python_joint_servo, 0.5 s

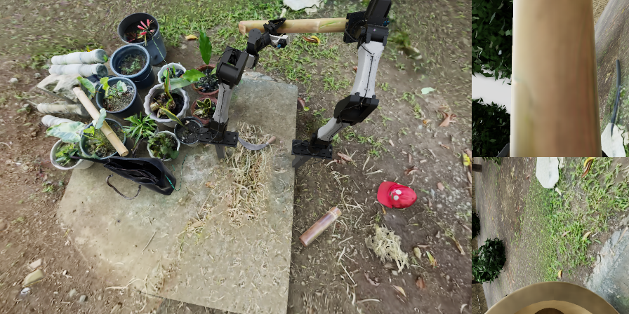R joints -3 89 106 -52 -7 74, 431 -255 871, 82 8 -56, -54 -23 -81, 53. L joints -18 119 71 64 31 61, 512 -9 759, 63 -74 23, -12 -39 -91, 55. Camera -410 110 1578, 28 3 -96, 13 -99 1
right.servo_j([-0.058, 1.552, 1.852, -0.907, -0.123, 1.293])
right.gripper.move(0.053)
left.servo_j([-0.317, 2.081, 1.231, 1.122, 0.537, 1.073])
left.gripper.move(0.055)

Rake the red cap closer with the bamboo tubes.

right.servo_j([-0.052, 1.550, 1.834, -0.872, -0.114, 1.303])
right.gripper.move(0.012)
left.servo_j([-0.311, 2.084, 1.231, 1.138, 0.546, 1.068])
left.gripper.move(0.022)
